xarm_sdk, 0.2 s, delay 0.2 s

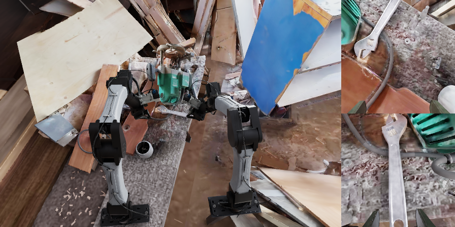R 455 -100 47, 26 62 -74, 91 -42 -4, 43. L 424 114 146, 5 -46 -89, -99 -16 3, 71. Camera -123 37 973, 53 -3 -85, -9 -100 -2
right.set_servo_cartesian([455.1, -100.4, 47.1, -177.3, -42.0, 63.3])
right.set_gripper_position(394)
left.set_servo_cartesian([423.7, 114.4, 146.1, 178.4, -27.6, -80.2])
left.set_gripper_position(654)

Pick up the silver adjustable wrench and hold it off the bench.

right.set_servo_cartesian([461.8, -91.5, 55.5, -178.0, -44.1, 65.3])
right.set_gripper_position(389)
left.set_servo_cartesian([426.7, 105.9, 152.6, 178.6, -29.7, -81.4])
left.set_gripper_position(653)
